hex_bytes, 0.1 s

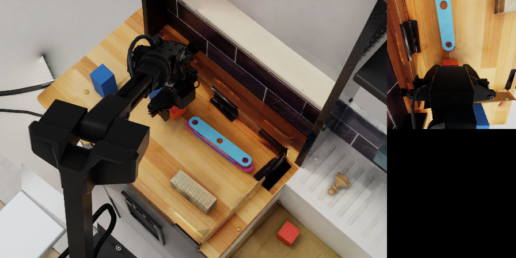R -33 823 397, 0 100 -1, -72 -1 -69, 43. Camera 857, 0 92 39, 100 0 0

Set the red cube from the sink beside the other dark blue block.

8978087AA80C7F48CD023
